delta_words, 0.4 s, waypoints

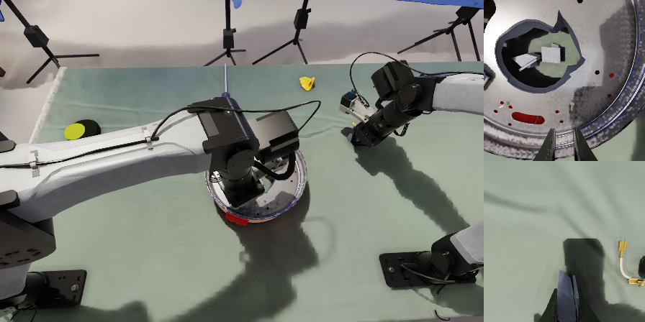R 342 571 358, -10 98 15, 80 -1 60, 16. L 10 497 180, 8 100 5, 49 1 -87, 19. Camera 589, 3 89 45, 100 -3 0

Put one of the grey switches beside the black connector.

R left 6 down 1 away 5 ccw 1 tipleft 1 close 16 L right 3 down 3 near 4 cw 1 close 1
